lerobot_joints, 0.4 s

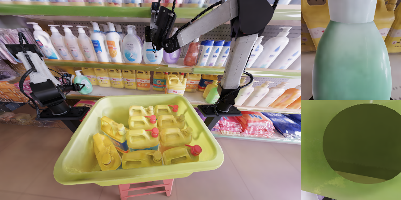R joints 66 104 72 51 60 -21, 326 -48 512, 98 8 17, 7 -100 6, 36. L joints 43 149 59 64 61 20, 427 613 103, 91 -34 -22, -34 -94 6, 62. Camera -326 -5 495, 79 -5 -61, -5 -100 2
{"right_j1.pos": 66.0, "right_j2.pos": 103.8, "right_j3.pos": 72.5, "right_j4.pos": 51.0, "right_j5.pos": 60.1, "right_j6.pos": -20.9, "right_grip.pos": 38, "left_j1.pos": 42.6, "left_j2.pos": 148.8, "left_j3.pos": 58.5, "left_j4.pos": 64.3, "left_j5.pos": 60.5, "left_j6.pos": 19.6, "left_grip.pos": 65}

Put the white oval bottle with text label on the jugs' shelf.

{"right_j1.pos": 66.0, "right_j2.pos": 103.1, "right_j3.pos": 73.1, "right_j4.pos": 53.0, "right_j5.pos": 59.8, "right_j6.pos": -21.7, "right_grip.pos": 0, "left_j1.pos": 42.6, "left_j2.pos": 153.2, "left_j3.pos": 62.9, "left_j4.pos": 68.2, "left_j5.pos": 57.9, "left_j6.pos": 17.4, "left_grip.pos": 22}
